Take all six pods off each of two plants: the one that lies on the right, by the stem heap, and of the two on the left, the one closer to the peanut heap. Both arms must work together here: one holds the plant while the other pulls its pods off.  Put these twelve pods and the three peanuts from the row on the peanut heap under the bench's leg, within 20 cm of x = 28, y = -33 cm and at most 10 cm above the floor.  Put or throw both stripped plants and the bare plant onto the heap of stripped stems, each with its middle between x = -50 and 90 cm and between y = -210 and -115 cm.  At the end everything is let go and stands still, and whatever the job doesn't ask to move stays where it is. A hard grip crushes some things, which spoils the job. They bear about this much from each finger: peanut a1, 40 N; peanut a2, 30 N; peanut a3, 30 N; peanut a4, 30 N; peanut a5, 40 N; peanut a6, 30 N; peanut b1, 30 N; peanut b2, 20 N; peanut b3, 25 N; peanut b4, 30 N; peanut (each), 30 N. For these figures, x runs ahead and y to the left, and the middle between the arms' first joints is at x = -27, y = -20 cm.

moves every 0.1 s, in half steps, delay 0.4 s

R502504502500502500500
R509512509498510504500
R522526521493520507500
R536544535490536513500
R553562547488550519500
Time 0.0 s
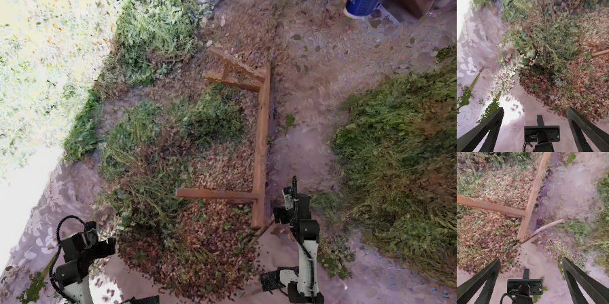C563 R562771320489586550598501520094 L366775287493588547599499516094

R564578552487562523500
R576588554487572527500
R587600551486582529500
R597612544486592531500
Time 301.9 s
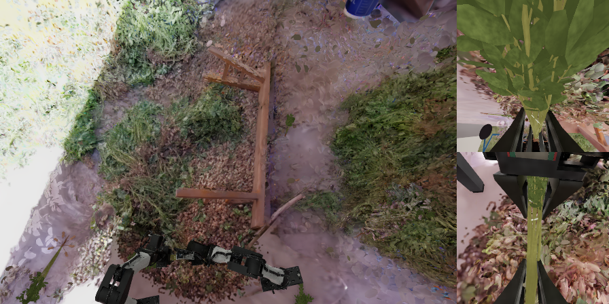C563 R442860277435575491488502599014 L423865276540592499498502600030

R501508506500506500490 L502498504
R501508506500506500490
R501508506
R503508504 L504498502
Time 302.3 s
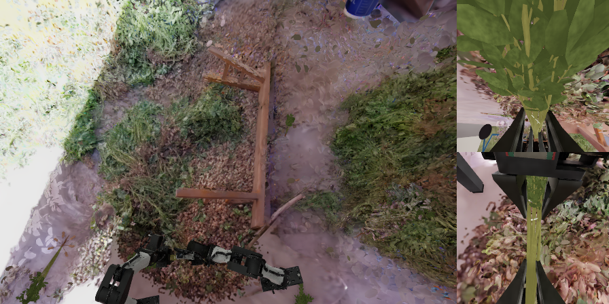C563 R442860277434575491489502599012 L422865276540592499497502600030

R503506504 L504498502
R503506504 L504498502
R503506504 L504498502
R503506504 L504498502
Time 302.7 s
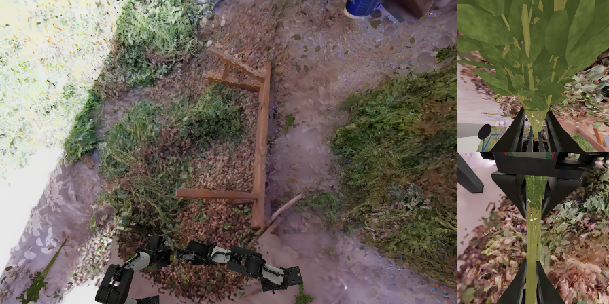C563 R442860277434575491490502599012 L422865276540592499497502600030

R503506504 L504498502502500500540
R503506504 L504498502502500500540
R503504504 L502500502502500500538
R500492502 L488508497501500508509
R500490502 L483510494499500510500
R500490502 L483510494499500510500
R498490502 L483510494499500510500
R498490502 L485510492499500510500
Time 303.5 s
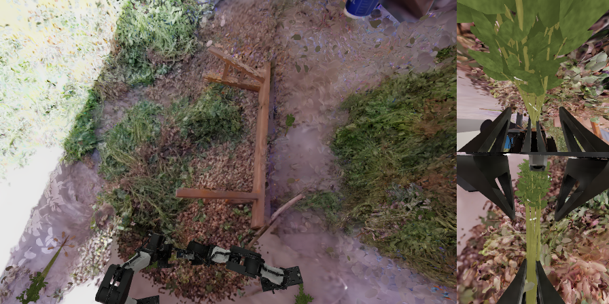C563 R443862277435576492492503600012 L425863278545590500497501600073

R498490500 L481492492499500508500
R498490500 L479472489497500506500
R498490500 L478444483497502506500
R498490500 L476422479497506506500
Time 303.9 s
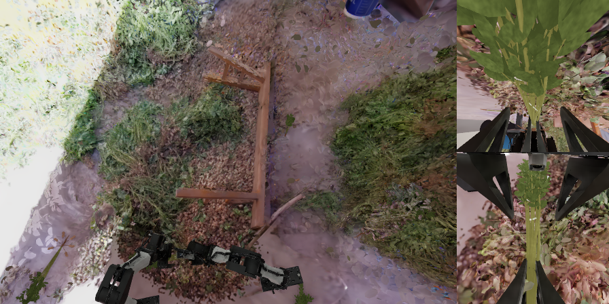C563 R443862277435576493492503600012 L425864278544590501497501600075

R498492500 L474422479497506506500
R498492500 L478426463497516510500
R498492500 L485434444496526516500
R503476504502500502490 L491438426497538522500
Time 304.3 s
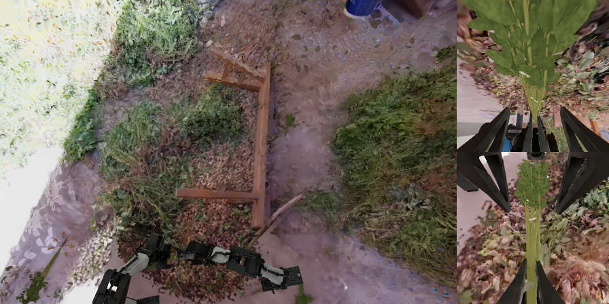C563 R443862277435576493492502600012 L423859277542591502497500600075

R507462507502502504490 L497440421501546526500
R514436516501506508490 L499448425501544526500
R511414522501508512490 L494456433499540526500
R507398527502508518490 L489462440499534526500
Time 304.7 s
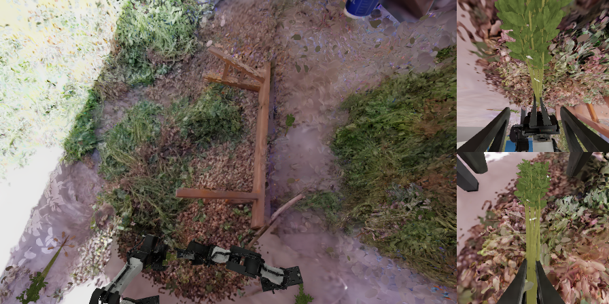C563 R443862277435576493492502600012 L421847274538592502503496600075

R500388530501512522490 L488464446501532524500
R501390528501514522490 L490462448501530522500
R501394522500514520490 L490460450503530523500
R498424516500512516490 L490470465502522518500
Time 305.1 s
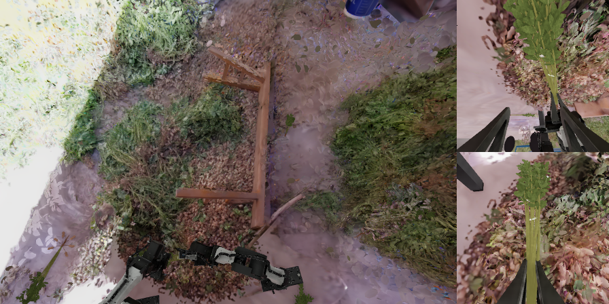C563 R447856277435576494493502600012 L423838264529596498526494596075

R498422516500512516490 L488470464502522518500
R500418516500516516490 L488468462502524518500
R502402516502518520490 L493460457504528521500
R496412518502514520490 L492466469504522517500
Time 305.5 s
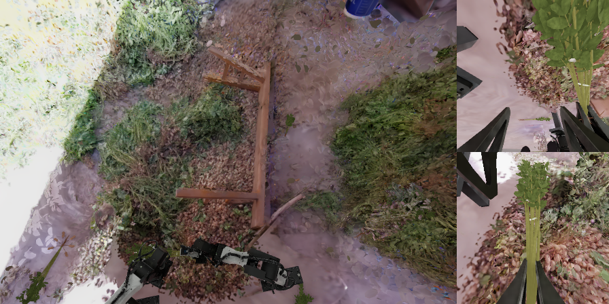C563 R449842279429570498498501600012 L424834258521598497539495592075

R492406515503514523490 L488468468504520517500
R492408513504514521490 L486468464504520519500
R496398514504518521490 L491460459504526521500
R494412515504516521490 L489466471504518517500
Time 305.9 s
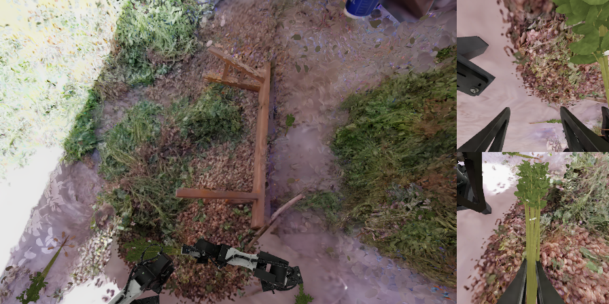C563 R451830280425566503504501600012 L425829252513599497553495585075

R492406513503514523490 L485472478504512517500
R491400511503514523490 L482478480502508516500
R493388509503516525490 L487476478502510514500
R489396511505514523490 L488480486503506512500
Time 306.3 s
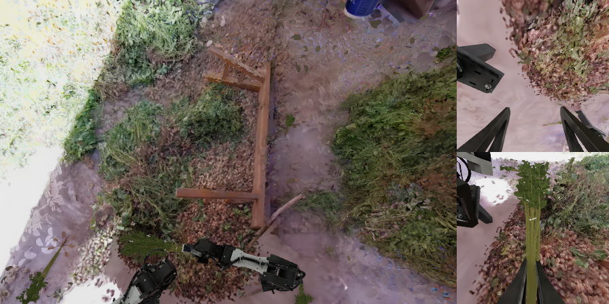C563 R452819281421561508511500599012 L426824246507600498565497576075

R484386512505514527490 L485486492503502510500
R482382516507514527490 L484490496501498508500
R482380516507514527490 L486490498501498506500
R480378514507514529490 L490490499501498506500
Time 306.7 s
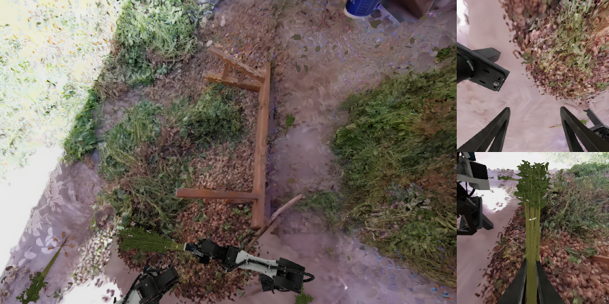C563 R455810281419558513516501599012 L426822243502600499571499571075

R480384514507512527490 L490490499
R478404513507510525490 L492492499
R480414514505508523490 L494498499
R480418512505508523490 L496500500
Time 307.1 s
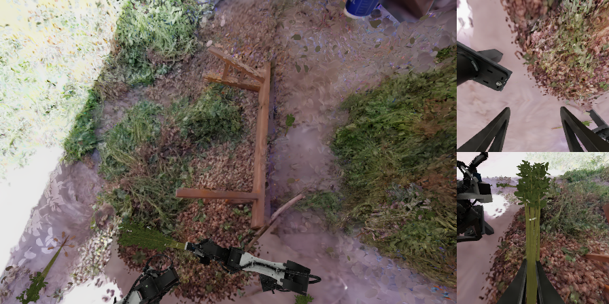C563 R456802281418554517521501598012 L426821242500600500571500570075

R480414512505508523490
R480406512507506525490
R478402511507506525490
R480402512509506527490
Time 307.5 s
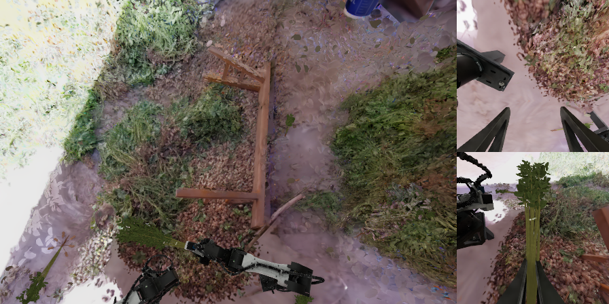C563 R456797282417552520524501597012 L424820242498600500571501571075

R480406512507508525490
R480414512507506523490
R478420511507506523490
R478424511507504523490
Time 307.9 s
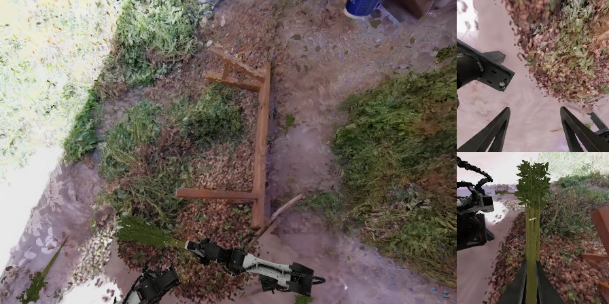C563 R456795282417551521525501597012 L424820242498600500571501571075

R478426511507504523490
R479426510507504523490
R479426510507504523490
R481432510506504521490
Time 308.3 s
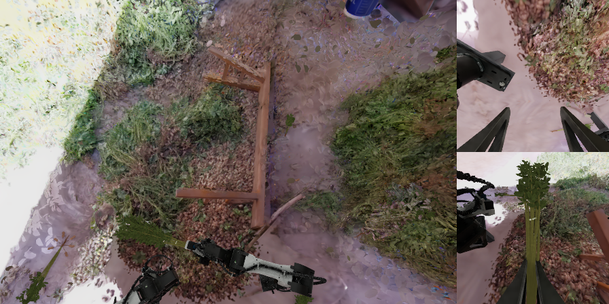C563 R456792282416550522526501596012 L424820242498600500571501571075

R485444508506502519490
R489464505505502513490
R494484503501500506490
hold
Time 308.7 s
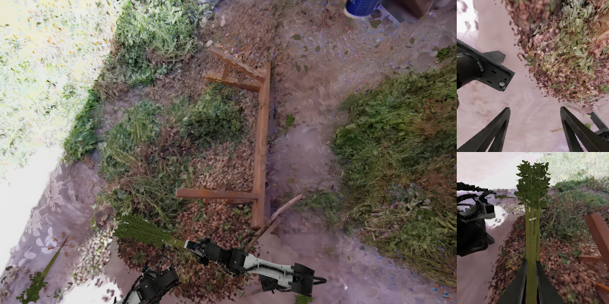C563 R456790282416548523527501596012 L424820242498600500571501571075

R498506500
R498508500
R498508500
R498508500
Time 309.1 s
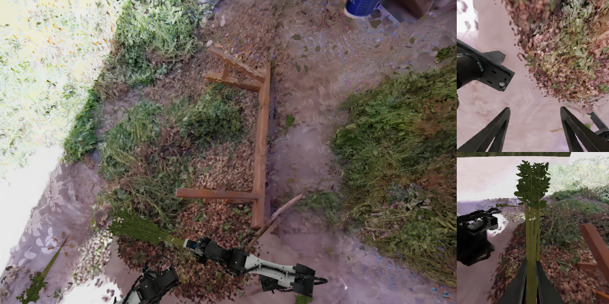C563 R454783283412540526528501596012 L424820242498600500571501571075

R498508500
R500506500
R500506500
R500506500
R500506500
R498506500
R498506500
R498506498
R498506500
R500506500
R499506506500502498490
R500506520500506500490
R500506546500512500490
R504506581502518502490
R510502620502528504490
R518500647503534506490
R528498667505538509490
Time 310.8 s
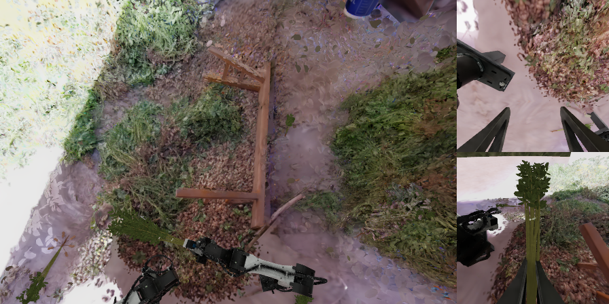C563 R453783284413541526529501596012 L424820242498600500571501571075

R544498687507542511490
R564500705509546511490
R588504720509550511490
R617506730511554511490
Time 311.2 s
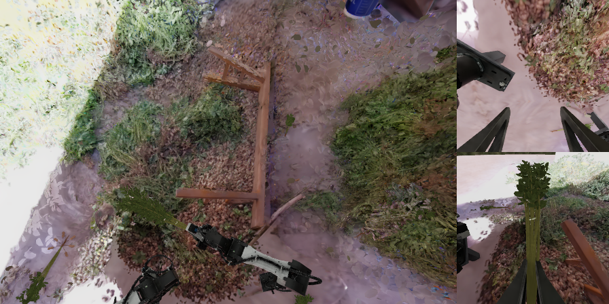C563 R456785303418541539543501590012 L424820242498600500571501571075

R649508734513558512490
R681510734515560510490
R716514726517562510490
R651504647513542508490
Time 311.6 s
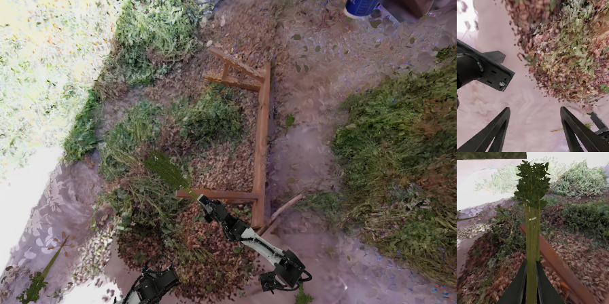C563 R468788337431538561567501575012 L424820242498600500571501571075

R675506634515542506490
R708510632515546506490
R775518644520556504490
R727518604514546502490
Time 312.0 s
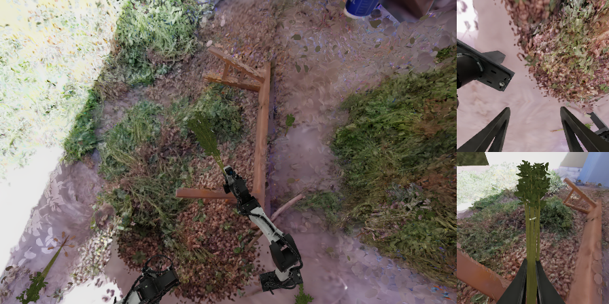C563 R495793372452534581586501551012 L424820242498600500571501571075

R756528581512552499490
R771528559514552498490
R813532546519556496490
R743524523515544496490
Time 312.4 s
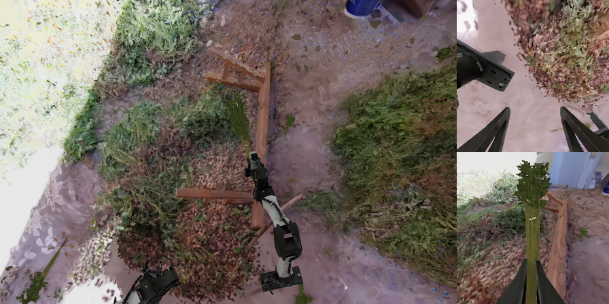C563 R535797397479528594598502522012 L424820242498600500571501571075

R769530492513550494490
R778530467513550494490
R803534444517552492490
R726528449511540491490
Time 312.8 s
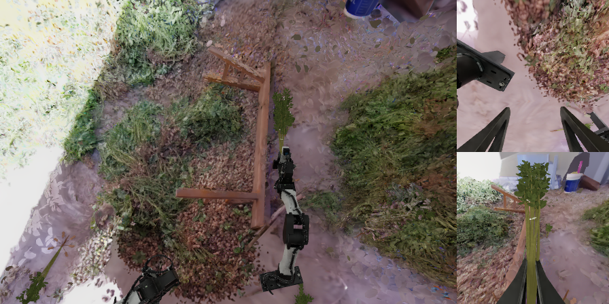C563 R581804407507524597600502492012 L424820242498600500571501571075

R738536416509544491490
R732536397509544491490
R741538376512546487490
R749546345509550489490
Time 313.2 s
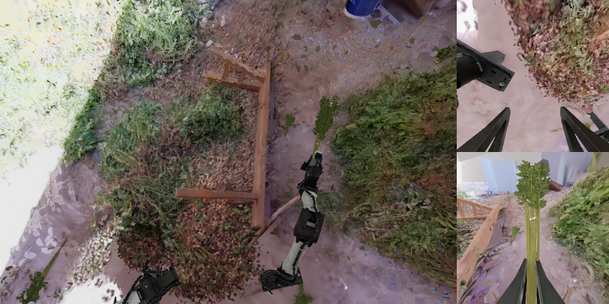C563 R627811402535520592593502464012 L424820242498600500571501571075

R674534380505536491490
R648530379505532491490
R625522386505528489490
R619524383505526489490
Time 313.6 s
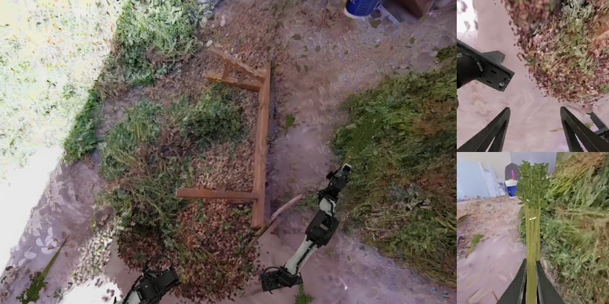C563 R661817388554516582583502445012 L424820242498600500571501571075

R616530371503528490490
R606532370503528492490
R577528397501522492490
R541516443501512494490
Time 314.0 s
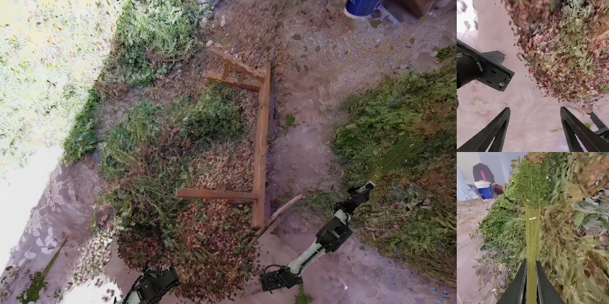C563 R694824363574512567567502426012 L424820242498600500571501571075

R514508482501504494490
R497502506
R495502507
R495508507
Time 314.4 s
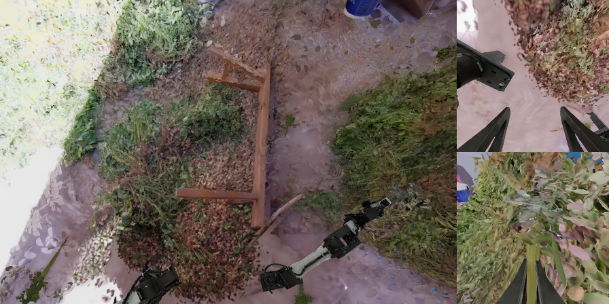C563 R712828341583510554554502416012 L424820242498600500571501571075

R493510507
R493512507
R495512505
R496512503
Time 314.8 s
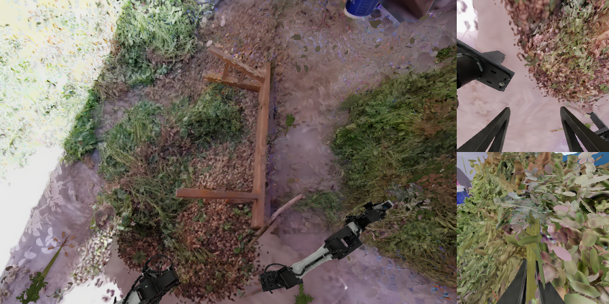C563 R714827340584508553553502415012 L424820242498600500571501571075

R498508500
R500504496
R500500496
hold
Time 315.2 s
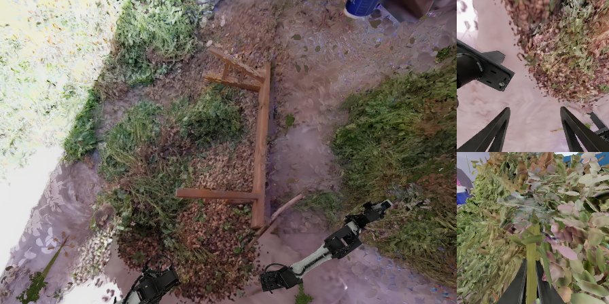C563 R713828341584507554554502416012 L424820242498600500571501571075

hold
R500502496
hold
hold
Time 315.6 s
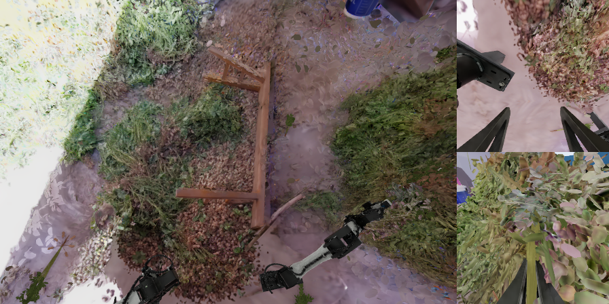C563 R713828341584507554554501416012 L424820242498600500571501571075

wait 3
R500502498498500502540
R500502500498500502540
R498504500498500502540
R498516500495500505540
R498520498495500507533
R498520498495500507514
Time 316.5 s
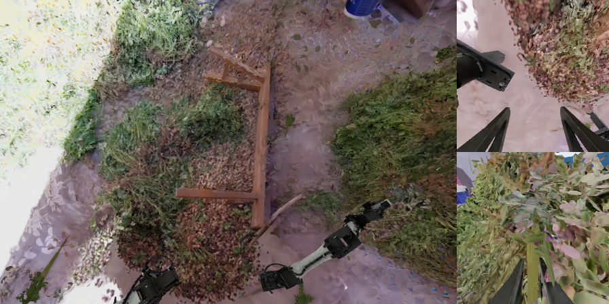C563 R713828341584506554554501416023 L424820242498600500571501571075

R498520498495500507500
R498520500495500507500
R498518500497500508500
R491508495
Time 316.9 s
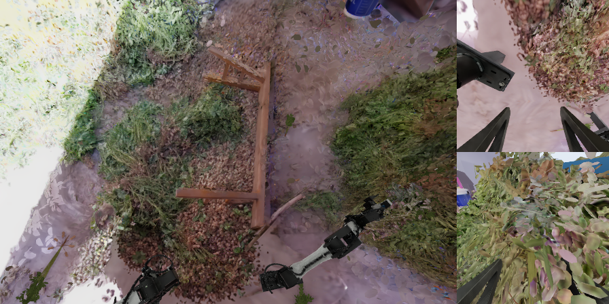C563 R713826341584503554554500416089 L424820242498600500571501571075

R483500490
R464484478
R449452470
R442414463505500491500
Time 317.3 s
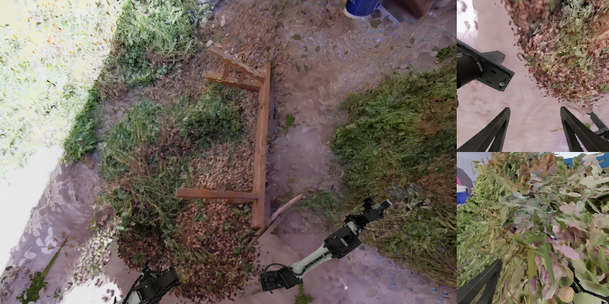C563 R713828341584506554554500416089 L424820242498600500571501571075

R440390463510500485500
R440390463507500489481
R436406462502500496481
R434424460497500508489
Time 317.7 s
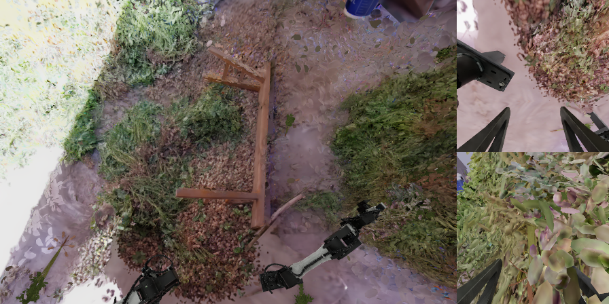C563 R707836337583516554554500416089 L424820242498600500571501571075

R431440457490500517500
R429458455485500526500
R431474457482500530500
R448494467485500526500
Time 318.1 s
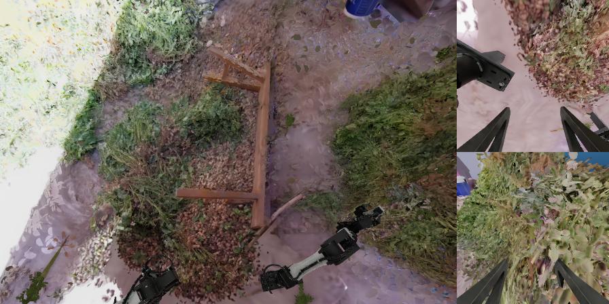C563 R696826331583517554554500416071 L424820242498600500571501571075

R451508470485500526500
R455518472485500524500
R455514472485500522500
R461498475490500517500
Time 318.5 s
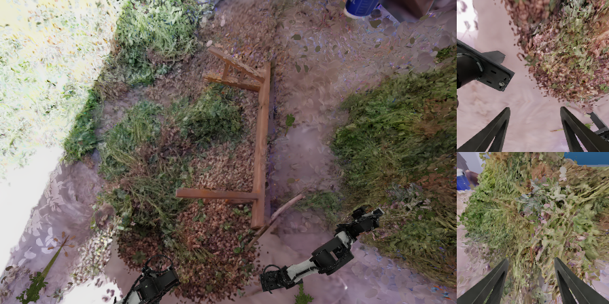C563 R685815324581526552554500416070 L424820242498600500571501571075

R468492480492502513500
R472494482493500511500
R476498485495500511500
R478498485495500509500
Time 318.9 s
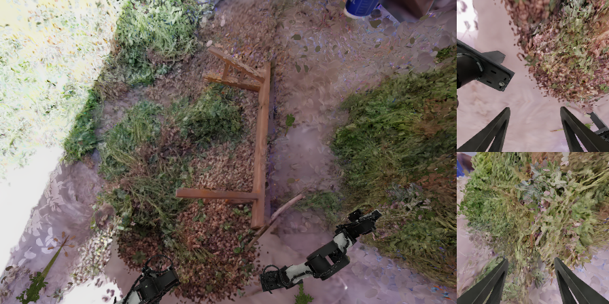C563 R678815320577540550554501416070 L424820242498600500571501571075

R477494487495500509500
R477492487495500507500
R483490490
R489490493
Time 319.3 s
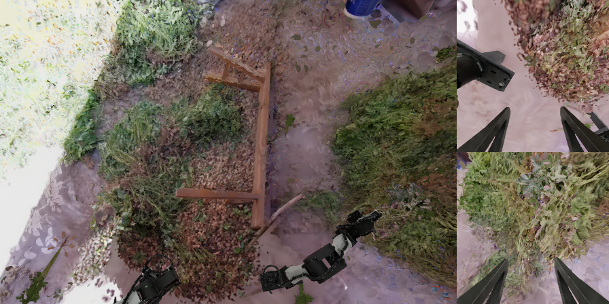C563 R675815318574546548554501416070 L424820242498600500571501571075

R493492495
R494492497
R496490498
R496488498
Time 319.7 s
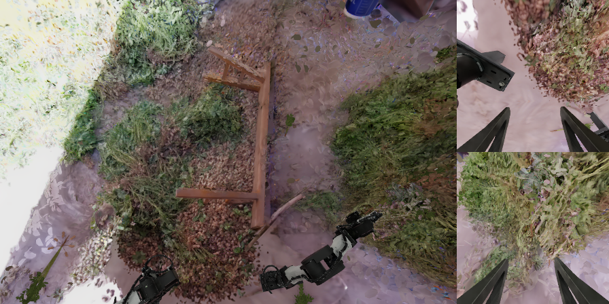C563 R673815316572550547554501416070 L424820242498600500571501571075

R496490498
R498492500
hold
hold
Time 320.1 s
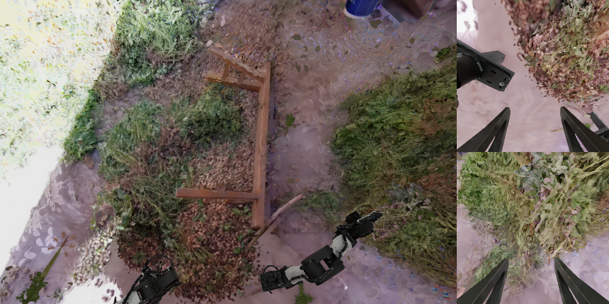C563 R672815316572551547554501416070 L424820242498600500571501571075

hold
R503506490500504502500
R515520460501516506500
R526542415503532512500
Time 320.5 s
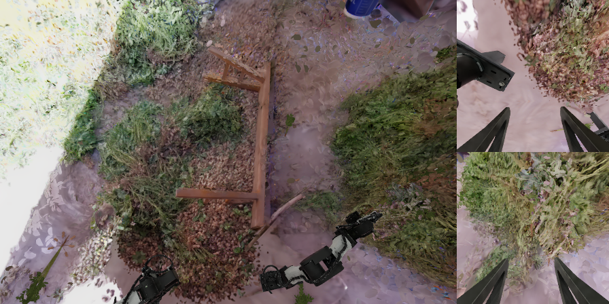C563 R672813316572550547554501416070 L424820242498600500571501571075

R539566360504554519500
R546584304507576523500
R535598264509594525500
R512612234513608526500
R479620211513620524500
R478588300510588513500
